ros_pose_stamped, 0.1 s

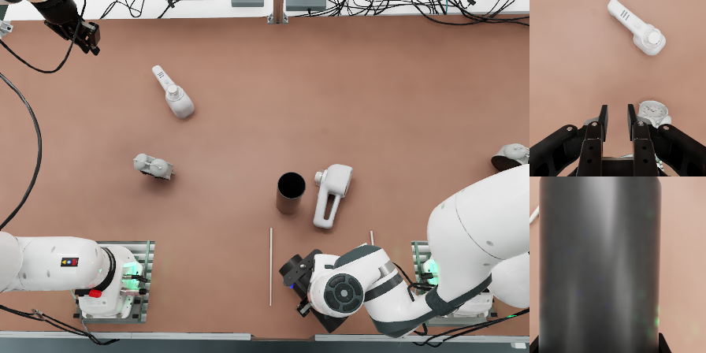R -76 -90 75, -3 2 -100, 63 -77 -4, 80. L 538 498 373, -2 -3 -100, -29 -96 3, 26. Camera -41 36 1041, 32 1 -95, -1 -100 -2
right_pose: {position: {x: -0.0758, y: -0.0895, z: 0.0752}, orientation: {x: -0.941, y: -0.337, z: 0.011, w: 0.015}}
right_gripper: {position: 0.0798}
left_pose: {position: {x: 0.5384, y: 0.4978, z: 0.3732}, orientation: {x: 0.989, y: -0.147, z: -0.010, w: 0.014}}
left_gripper: {position: 0.0258}

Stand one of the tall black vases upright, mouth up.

right_pose: {position: {x: -0.0529, y: -0.0983, z: 0.1064}, orientation: {x: -0.945, y: -0.328, z: -0.012, w: 0.000}}
right_gripper: {position: 0.0395}
left_pose: {position: {x: 0.4624, y: 0.4643, z: 0.3515}, orientation: {x: 0.958, y: -0.288, z: 0.001, w: 0.012}}
